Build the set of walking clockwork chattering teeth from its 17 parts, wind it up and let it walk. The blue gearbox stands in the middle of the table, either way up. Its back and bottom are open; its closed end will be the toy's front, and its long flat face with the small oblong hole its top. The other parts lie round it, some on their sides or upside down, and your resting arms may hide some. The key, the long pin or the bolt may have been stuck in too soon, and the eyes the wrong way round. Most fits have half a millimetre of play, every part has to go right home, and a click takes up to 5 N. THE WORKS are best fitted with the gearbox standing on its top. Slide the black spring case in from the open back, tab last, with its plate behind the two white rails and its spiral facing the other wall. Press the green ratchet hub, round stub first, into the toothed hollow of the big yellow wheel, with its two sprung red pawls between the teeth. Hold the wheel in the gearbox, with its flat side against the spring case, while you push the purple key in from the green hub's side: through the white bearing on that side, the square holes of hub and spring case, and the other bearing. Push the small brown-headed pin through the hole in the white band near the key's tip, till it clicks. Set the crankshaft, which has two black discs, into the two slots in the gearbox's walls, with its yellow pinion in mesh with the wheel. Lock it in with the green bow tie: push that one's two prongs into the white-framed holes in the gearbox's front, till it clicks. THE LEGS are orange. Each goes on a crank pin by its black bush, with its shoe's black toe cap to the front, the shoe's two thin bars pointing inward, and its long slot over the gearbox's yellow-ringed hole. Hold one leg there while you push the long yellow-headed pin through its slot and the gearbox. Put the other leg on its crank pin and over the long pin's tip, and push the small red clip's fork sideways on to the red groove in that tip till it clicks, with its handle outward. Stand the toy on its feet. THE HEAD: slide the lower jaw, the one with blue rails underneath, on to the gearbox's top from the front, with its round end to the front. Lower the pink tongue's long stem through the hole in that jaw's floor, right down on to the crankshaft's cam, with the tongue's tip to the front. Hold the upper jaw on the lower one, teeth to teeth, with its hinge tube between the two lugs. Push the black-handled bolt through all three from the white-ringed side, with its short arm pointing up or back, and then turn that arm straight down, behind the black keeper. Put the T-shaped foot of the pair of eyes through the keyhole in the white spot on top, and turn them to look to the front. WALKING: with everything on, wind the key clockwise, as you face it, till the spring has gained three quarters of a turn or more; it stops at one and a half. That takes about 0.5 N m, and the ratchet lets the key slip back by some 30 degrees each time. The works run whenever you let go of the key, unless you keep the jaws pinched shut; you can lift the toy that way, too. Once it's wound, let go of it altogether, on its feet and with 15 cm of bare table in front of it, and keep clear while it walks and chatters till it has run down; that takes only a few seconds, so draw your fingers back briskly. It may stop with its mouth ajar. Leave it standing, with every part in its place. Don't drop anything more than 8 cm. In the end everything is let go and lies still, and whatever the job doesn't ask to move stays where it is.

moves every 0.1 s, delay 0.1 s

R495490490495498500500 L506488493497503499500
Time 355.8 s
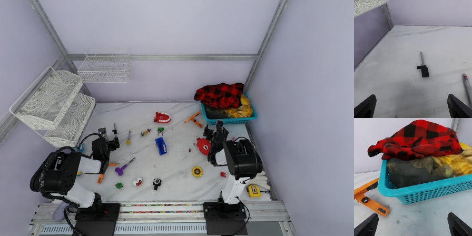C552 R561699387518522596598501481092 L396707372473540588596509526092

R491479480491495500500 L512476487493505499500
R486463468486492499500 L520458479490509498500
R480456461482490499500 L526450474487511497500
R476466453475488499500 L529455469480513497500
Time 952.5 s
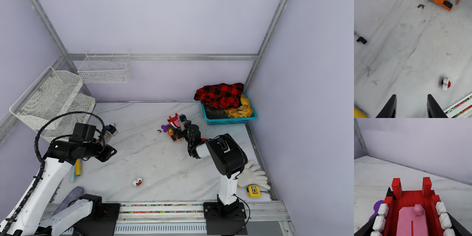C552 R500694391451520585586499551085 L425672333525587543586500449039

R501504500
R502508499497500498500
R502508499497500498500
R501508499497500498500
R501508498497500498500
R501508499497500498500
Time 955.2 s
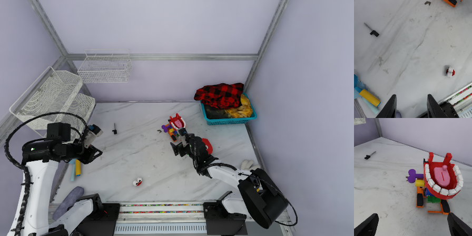C552 R501689357448541575581497558091 L412665328525587544587501450039

R489515468482502486500
R489515470483502487500
R488515470483502487500
R488517469482503485500
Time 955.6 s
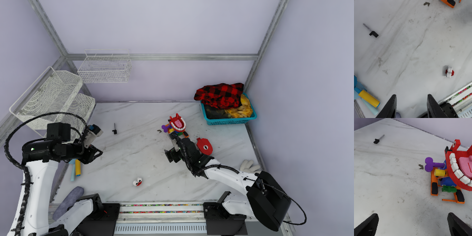C552 R494690348451557566579496562091 L412665329525586544586500450039

R489517473484503486500
R487520471483502485500
R488521470482503484500
R488519473484502485500
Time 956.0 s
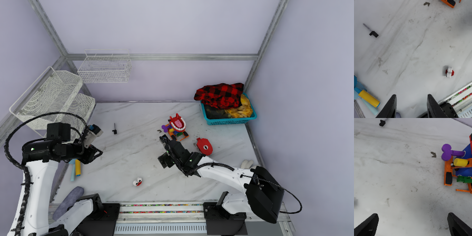C552 R486692339457571555577497564091 L412665329525586544586500450039

R486518472484502485500
R486520471483502484500
R486518473485502485500
R485519472484501484500
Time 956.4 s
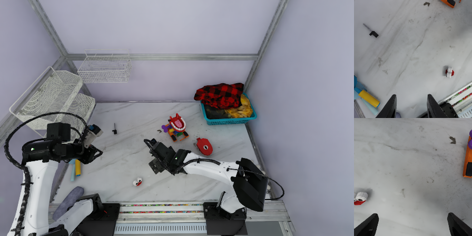C552 R477695331464583543575498567091 L412665328525586544586500450039

R485520471483501484500
R485519472484501485500
R484521470483500484500
R484521468482499483500
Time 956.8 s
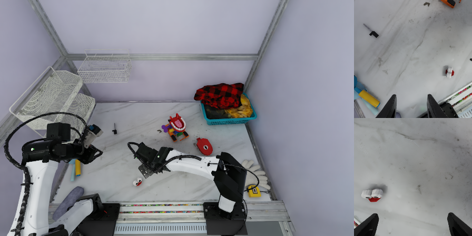C552 R467698325473591531573499568091 L412665328525586544586500450039

R484520471483499483500
R485521471483499483500
R489521472484499483500
R492519474485499484500
